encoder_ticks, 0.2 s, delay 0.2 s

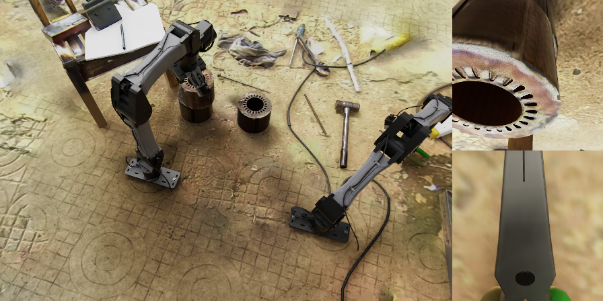R joints -32 140 124 -76 0 -98, 397 -558 36, -3 2 -100, 91 -41 -4, 60. L joints -19 90 99 -90 -17 106, 290 265 250, 23 24 -94, -82 57 -6, 59. Camera -460 -131 1135, 49 16 -86, 32 -95 0
1681,3638,3462,1185,2052,927,60,1828,3068,3172,1022,1855,3259,59

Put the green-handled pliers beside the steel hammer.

1672,3645,3448,1222,2058,924,18,1828,3068,3172,1022,1855,3259,60
